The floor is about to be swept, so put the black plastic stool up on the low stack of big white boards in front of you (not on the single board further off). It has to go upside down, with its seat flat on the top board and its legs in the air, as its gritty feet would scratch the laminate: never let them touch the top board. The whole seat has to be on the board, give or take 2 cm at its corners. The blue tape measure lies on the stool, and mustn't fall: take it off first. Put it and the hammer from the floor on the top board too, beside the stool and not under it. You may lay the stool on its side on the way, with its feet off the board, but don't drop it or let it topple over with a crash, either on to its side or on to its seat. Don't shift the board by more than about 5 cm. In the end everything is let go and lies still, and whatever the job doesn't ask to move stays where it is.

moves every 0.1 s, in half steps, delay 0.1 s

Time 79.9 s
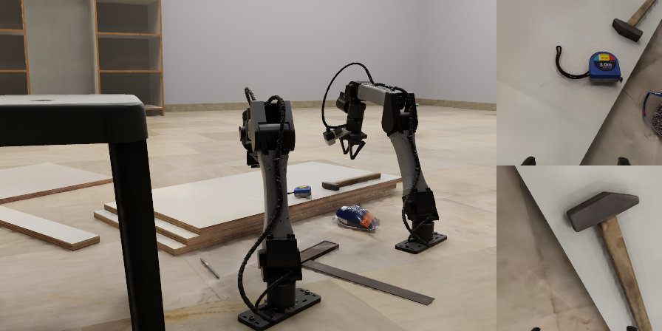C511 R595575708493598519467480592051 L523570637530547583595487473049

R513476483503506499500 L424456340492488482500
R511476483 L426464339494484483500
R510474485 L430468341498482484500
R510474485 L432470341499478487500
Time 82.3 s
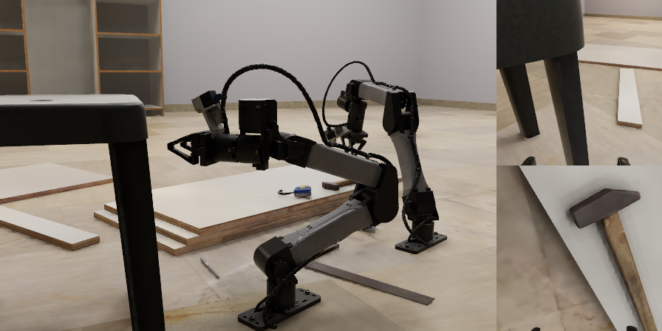C511 R596574707494598519468480593051 L467539513406497533533505594049

R505490493 L506508378494434515500
R503494497 L510510373495434513500
L515512371496434511500
L521512367495434509500
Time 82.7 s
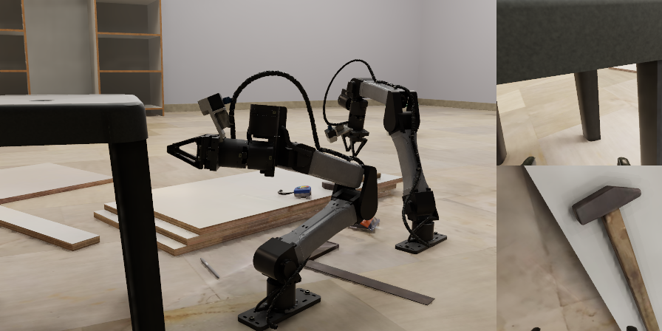C511 R597572706494598520469480593051 L466538495401489499498510599049

L525514373497438507500
L526518375498444506500
L521524395503454503500
L517528410504462500500
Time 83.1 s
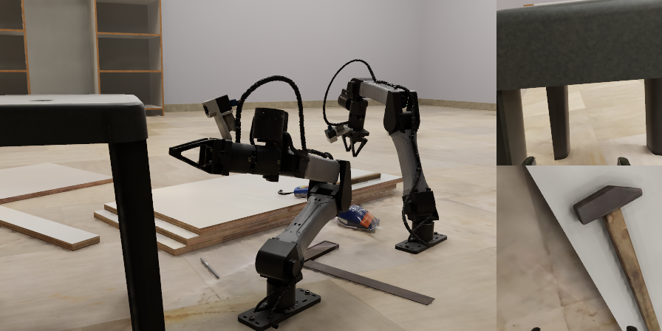C511 R597573705494598519469480593051 L468537476406484469467513593049

L512524445504476500500
L508522467503486499500
L508524479504490500500
L504528484505492498500
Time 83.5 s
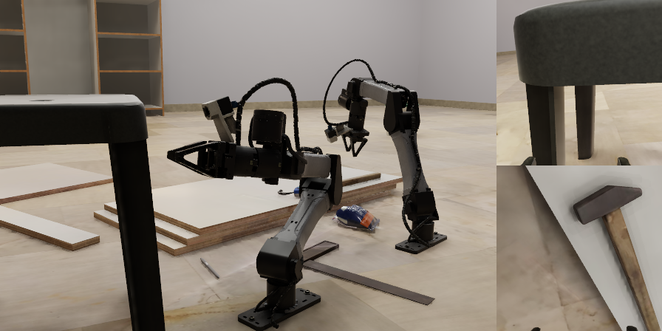C511 R597572705494598519469480593051 L468537469410483460458513590049

L504532484508494497500
L504532484508494497500
L503532486508494497500
L503532486508494497500
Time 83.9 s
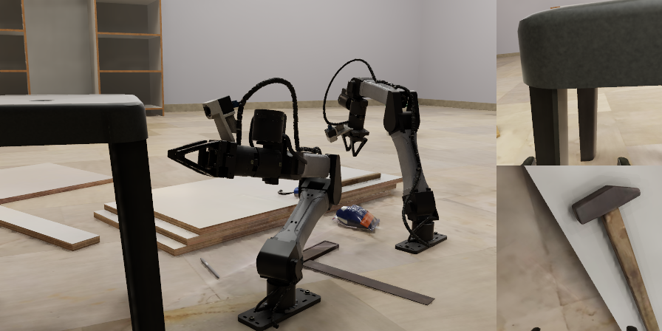C511 R597572706494598520469479593051 L469537468411482459457513589049

L502532488508494497500
L502532488508494497500
L501532487508494497500
L503532486508494497500
L503532486508494497500
L502532488508494497500
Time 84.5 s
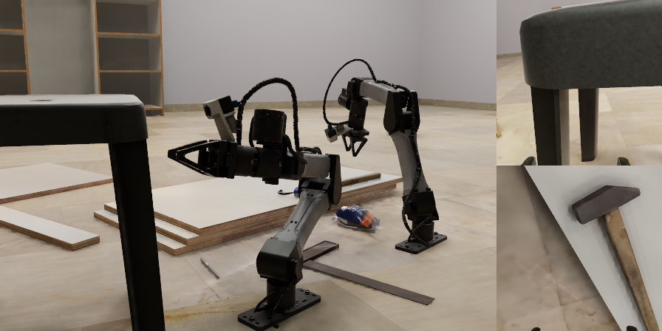C511 R597572706494598520469479593051 L469537468411482459456513589049

L500532489508496497500
L502534488508496497500
L503534486508494497500
L502534488508496497500
L502532490508496497500
L502530490508496497500
L502530490508496497500
L502530490508496497500
L502530490508496497500
L502532490508496497500
L502530490508496497500
L494520483503500497500
L486510475498504499500
